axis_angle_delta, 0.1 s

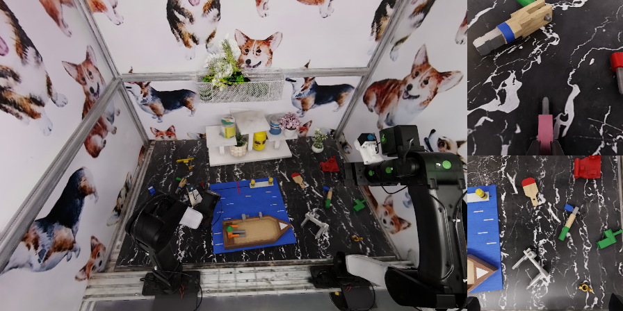R 212 -311 345, 52 0 -85, 0 -100 0, 90. L 326 250 16, 71 37 -60, 46 -89 1, 9. Camera -145 74 863, 66 -1 -75, -3 -100 -2

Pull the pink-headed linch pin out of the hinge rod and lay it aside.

right position: 0.0 0.0 0.0; gripper: 9.0
left position: 0.0 0.0 0.0; gripper: 2.4
